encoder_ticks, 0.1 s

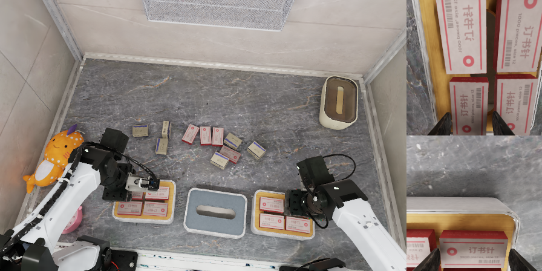R joints 19 68 44 -60 3 20, 190 -251 85, 12 -1 -99, -5 -100 0, 73. L joints -9 72 48 -63 8 80, 191 248 89, 2 -15 -99, -100 -3 -2, 44. Camera -25 29 917, 45 2 -89, 9 -100 2
2262,2817,2550,1371,2084,2278,73,1948,2869,2593,1335,2144,2963,44

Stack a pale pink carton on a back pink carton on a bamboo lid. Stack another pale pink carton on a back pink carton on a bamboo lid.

2303,2837,2656,1357,2077,2201,73,1918,2903,2726,1265,2128,2841,45
